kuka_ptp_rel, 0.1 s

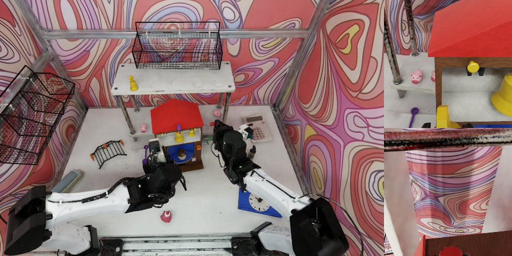R joints 27 72 40 24 16 91, 389 -163 263, 98 17 -13, -13 -3 -99, 15. L joints -66 82 51 2 -71 -31, 281 59 247, 98 14 -17, 15 -99 4, 23. Camera -123 -58 873, 63 -1 -78, -2 -100 -1

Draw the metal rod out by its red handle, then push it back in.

R: GRIP(11.1)
L: PTP_REL {A1 2.60, A2 -3.48, A3 0.50, A4 -4.13, A5 0.08, A6 -1.31}
L: GRIP(0.0)
